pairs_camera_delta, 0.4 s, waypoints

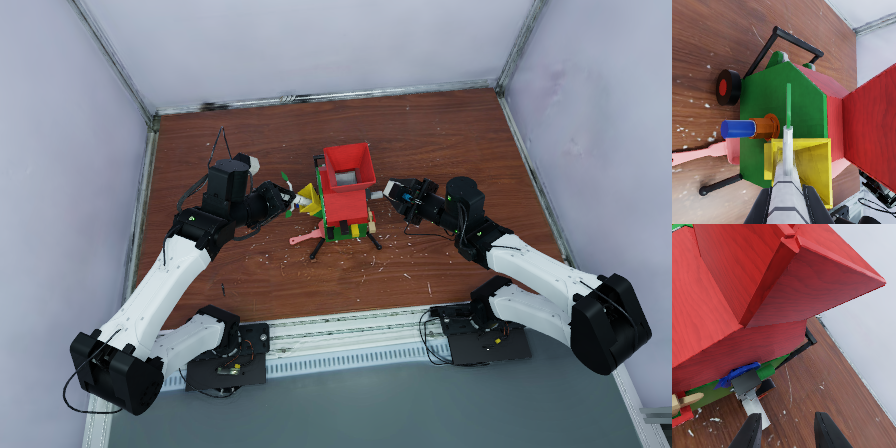R 129 -81 887, -72 -43 55, 42 -89 -15, 29. L -107 -56 838, 55 -24 80, 69 -41 -60, 16. Camera 936, -2 -46 -89

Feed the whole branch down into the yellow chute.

R: position x=+0 y=+0 z=+0 rotation rx=-0.1 ry=+0.0 rz=+0.0 grip=-1 | L: position x=+11 y=+3 z=+12 rotation rx=-0.7 ry=+0.0 rz=-0.4 grip=-16
